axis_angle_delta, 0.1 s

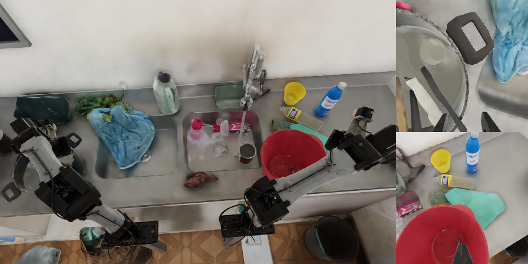R 199 -512 337, 68 -30 -67, -45 -89 -7, 0. L 299 474 180, 33 11 -94, 33 -94 0, 36. Camera -129 -40 988, 51 -2 -86, -7 -100 -2

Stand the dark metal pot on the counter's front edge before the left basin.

right position: -4.2 -0.6 0.5; rotation: 0.05 0.46 -0.88 9.5
left position: 0.2 0.2 0.1; rotation: -0.44 -0.75 -0.50 0.8; gripper: 3.6
